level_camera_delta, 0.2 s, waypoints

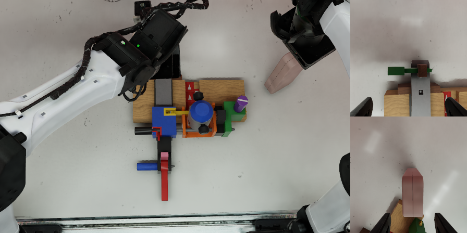R 270 660 354, 22 96 14, 52 0 -85, 54. L -23 745 367, 8 87 49, 100 -10 2, 84. Camera 854, 4 95 31, 100 -4 0

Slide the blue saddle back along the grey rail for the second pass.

R500500500500500500499 L501520514501499499501
